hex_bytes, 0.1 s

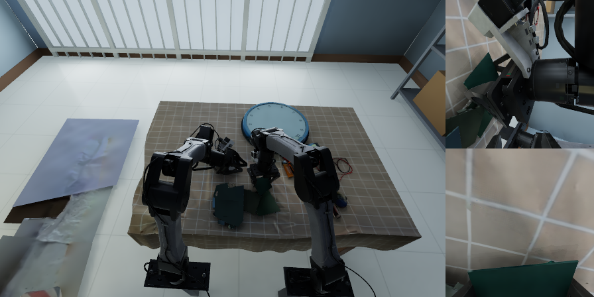R 162 796 457, -1 98 -19, 97 5 23, 74. L 71 688 465, 91 42 -5, 42 -91 0, 36. Camera 824, 0 78 63, 100 1 0

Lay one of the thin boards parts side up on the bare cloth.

7F88177B787F7FEA665998008008008008008009BE
